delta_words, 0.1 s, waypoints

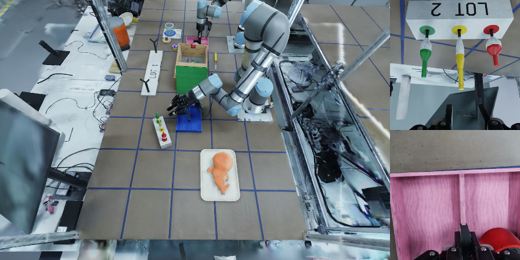R 72 968 1475, 0 100 0, -4 0 -100, 11. L -116 790 554, -81 49 -31, 36 0 -93, 33. Camera 1014, 3 87 48, 100 -3 0

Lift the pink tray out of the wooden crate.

R right 0 tipaway 0 open 14 L right 0 tipaway 0 close 1
